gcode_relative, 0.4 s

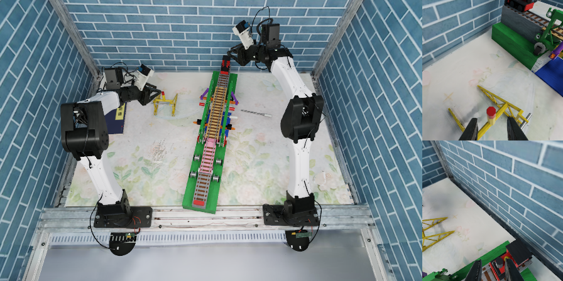R 607 -97 254, 57 71 -41, 76 -65 -7, 24. L 501 221 139, 56 -69 -45, -76 -65 6, 30. Camera -171 13 890, 49 -3 -87, -1 -100 2

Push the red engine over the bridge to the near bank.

T1 G91 G1 X3.1 Y0.0 Z-11.1 A-0.3 B-1.5 C0.8 S24.0
T2 G91 G1 X0.0 Y0.0 Z0.0 A0.0 B0.0 C0.0 S30.6
